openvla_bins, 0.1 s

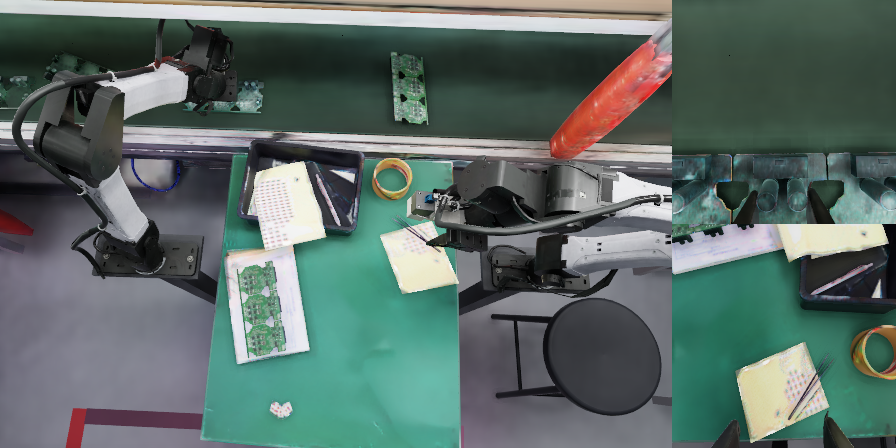R 167 7 792, -56 20 80, 7 -96 29, 47. L -260 -316 1061, 2 -25 97, 100 6 -1, 26. Camera 962, 0 -29 -96

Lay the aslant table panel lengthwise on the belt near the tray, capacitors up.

128 128 128 128 128 128 131 127 128 128 128 127 128 141
